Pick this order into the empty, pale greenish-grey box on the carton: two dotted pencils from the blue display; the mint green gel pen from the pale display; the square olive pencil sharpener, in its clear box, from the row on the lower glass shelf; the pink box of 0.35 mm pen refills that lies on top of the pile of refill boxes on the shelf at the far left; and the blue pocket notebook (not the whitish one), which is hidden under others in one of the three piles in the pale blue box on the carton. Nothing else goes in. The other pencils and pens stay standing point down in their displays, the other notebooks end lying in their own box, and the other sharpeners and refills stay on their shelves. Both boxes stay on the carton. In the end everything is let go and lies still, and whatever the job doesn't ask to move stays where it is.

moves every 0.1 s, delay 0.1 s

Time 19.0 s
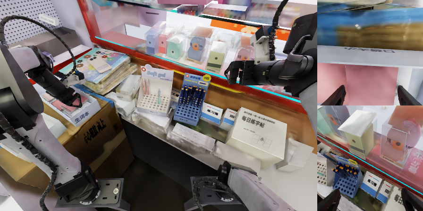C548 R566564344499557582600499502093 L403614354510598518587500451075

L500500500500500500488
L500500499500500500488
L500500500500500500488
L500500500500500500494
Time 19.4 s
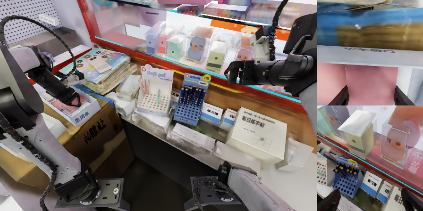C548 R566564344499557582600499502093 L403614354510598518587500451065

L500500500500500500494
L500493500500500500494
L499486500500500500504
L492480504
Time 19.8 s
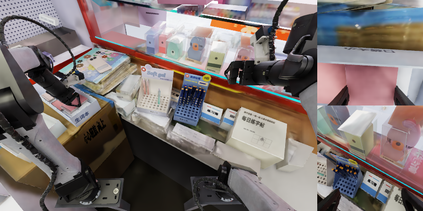C548 R566564344499557582600499502093 L403614354510598518587500451065

L486475508
L474481514500503500500
L465488515499504500500
L463496515499505499500
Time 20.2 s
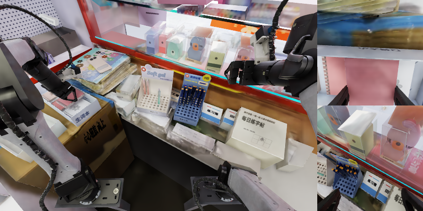C548 R566564344499557582600499502093 L396608359509598519587502450065

L467500511499506499500
L480508506499506499500
L488513504500505499500
L496516501500504499500
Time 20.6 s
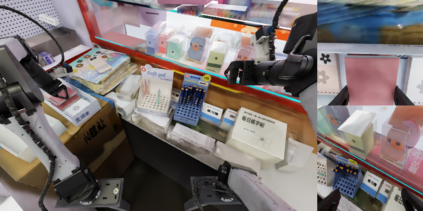C548 R566564344499557582600499502093 L387612362510598516585500448065

L497517502502503499500
L498513501
L497506502
L497500503
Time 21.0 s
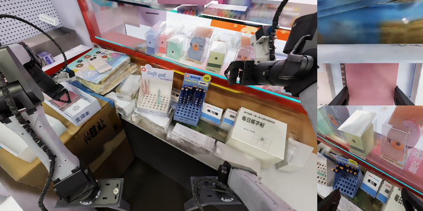C548 R566564344499557582600499502093 L387617362510598515584500446065

L498500502
hold
hold
hold
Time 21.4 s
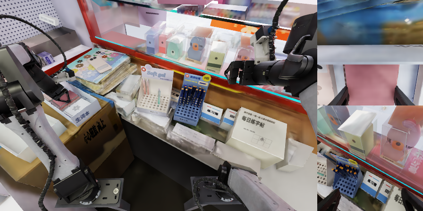C548 R566564344499557582600499502093 L386617363510598517584501446065

hold
hold
hold
hold
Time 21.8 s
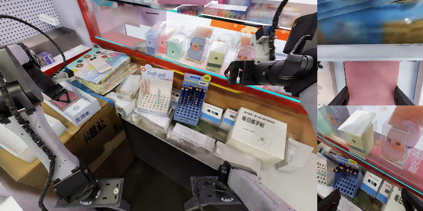C548 R566564344499557582600499502093 L386617363511598518584501445065

hold
L500500500499499500520
L500500500499499500520
L500500500499499500513
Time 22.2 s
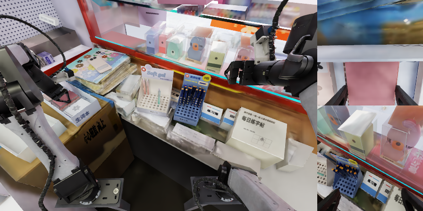C548 R566564344499557582600499502093 L386617363511598518584501445078

hold
hold
hold
L500492500
L499486500
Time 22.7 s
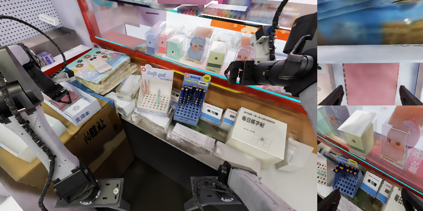C548 R566564344499557582600499502093 L386617363511598517584500446084

L502476499
L505471496
L513475489
L520478484
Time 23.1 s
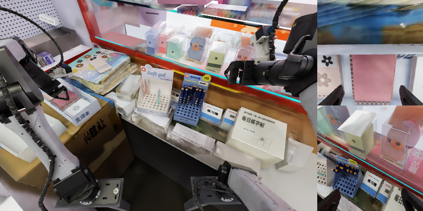C548 R566564344499557582600499502093 L386611363511598518584500446084

L532483476500498500500
L541486471
L544490472502498502500
L538492478504498503500
